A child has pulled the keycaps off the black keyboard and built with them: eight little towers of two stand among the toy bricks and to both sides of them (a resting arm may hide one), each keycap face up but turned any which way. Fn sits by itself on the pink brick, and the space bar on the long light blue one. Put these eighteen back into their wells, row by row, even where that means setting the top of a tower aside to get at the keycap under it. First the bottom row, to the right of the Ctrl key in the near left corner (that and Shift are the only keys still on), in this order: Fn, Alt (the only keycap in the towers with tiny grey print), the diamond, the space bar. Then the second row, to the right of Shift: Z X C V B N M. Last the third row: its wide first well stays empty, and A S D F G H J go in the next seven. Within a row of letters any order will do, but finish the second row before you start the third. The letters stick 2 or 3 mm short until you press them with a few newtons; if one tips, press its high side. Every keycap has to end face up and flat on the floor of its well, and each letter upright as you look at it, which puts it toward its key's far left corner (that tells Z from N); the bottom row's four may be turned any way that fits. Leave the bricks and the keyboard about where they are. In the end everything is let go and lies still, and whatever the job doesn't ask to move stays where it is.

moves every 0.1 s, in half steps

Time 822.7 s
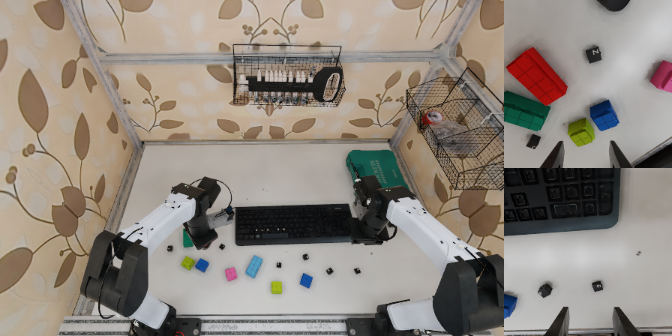C551 R582701339500600502600501494035 L462705340498600496560498420036

R533510482496490499500 L533510523504556498500
R518506488497492500500 L534510524505560496500
R503504495497492500500 L534510524505562496500
R500504497497494500500 L534512524507562497500
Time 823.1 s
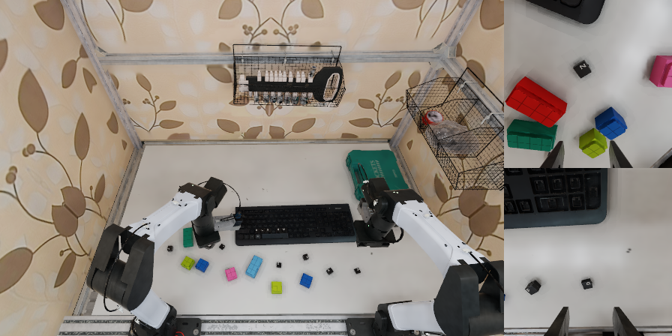C551 R586702337500600502600500496035 L465707342498600496537497407036

R501504496 L534514524505562496500
R502504497 L534516524505562496500
R502504497 L531518525505562496500
R500504497 L531518522505562496500
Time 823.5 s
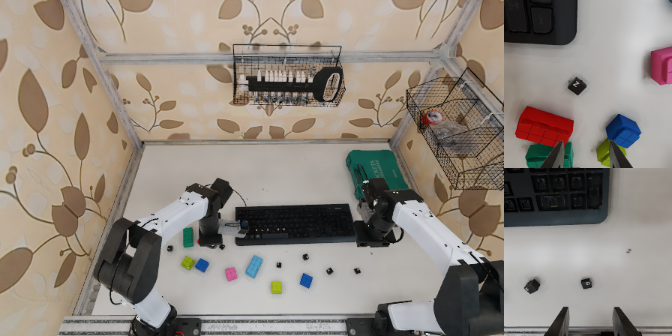C551 R586702337500600502600500498035 L469710343498600497506497400036

R500504497 L529520521505562496500
L528522520504562498500
L526524519504562498500
L523526516504558498500
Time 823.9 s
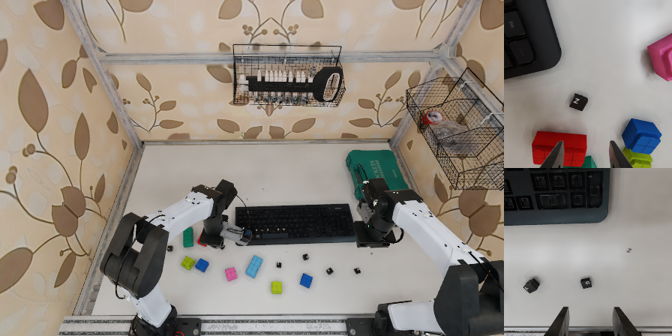C551 R586702336500600501600500499035 L472714345498600497479497402036

L518520513504548498500
L515520510504544498500
L512522504501544498500
L510526500500542500500
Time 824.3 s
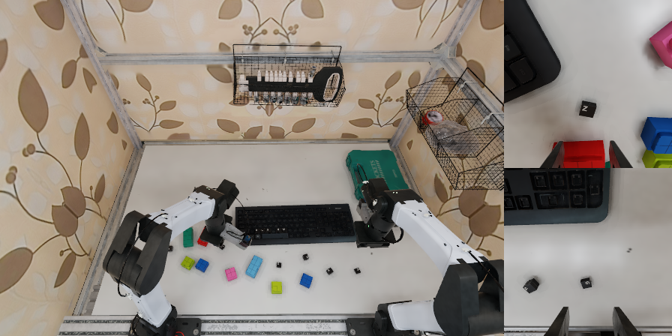C551 R586702336500600501600500499035 L473715347499600500460500408036

L507526497499544502500
L507526497499544502500
L507520497497534500500
L507516497497522500500
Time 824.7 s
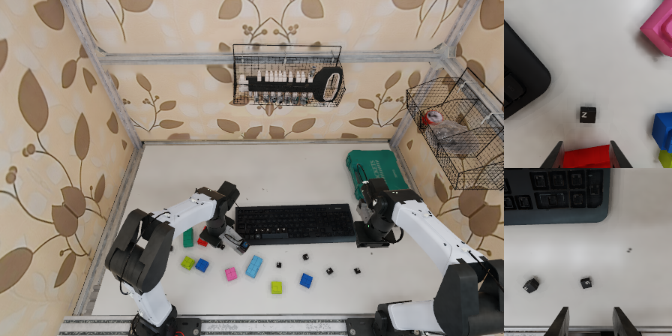C551 R586702336500600501600500499035 L473717347499600500445499416036

L506514495497514500500
L506512495498510499500
L506512495498508499500
L506510495497506500500
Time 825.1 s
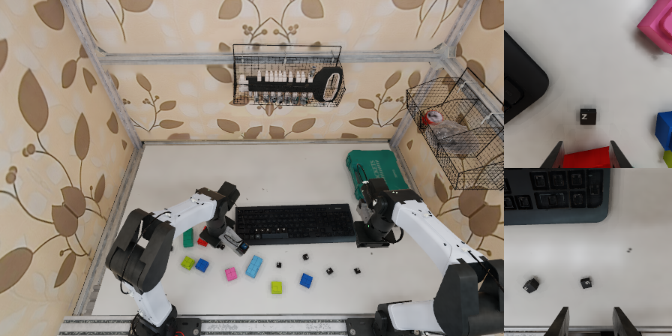C551 R586702336500600501600500499035 L473718347499600500442499418036

L506508495
L505506496
hold
hold
